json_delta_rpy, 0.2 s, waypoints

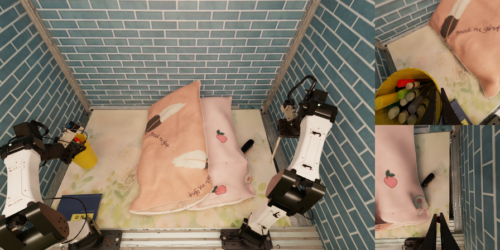R 336 -456 278, 41 -1 -91, -5 -100 -1, 9. L 295 364 238, 58 -36 -73, -55 -84 -3, 8. Camera -118 -61 883, 64 -1 -77, -1 -100 0

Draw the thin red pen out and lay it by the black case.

{"right": {"position": {"x": 16.8, "y": -5.9, "z": -28.3}, "rotation": {"roll": 0.4, "pitch": 6.2, "yaw": -2.6}, "grip": 0.04}, "left": {"position": {"x": 24.7, "y": 32.1, "z": -1.0}, "rotation": {"roll": 1.5, "pitch": -0.6, "yaw": 6.6}, "grip": 0.00}}
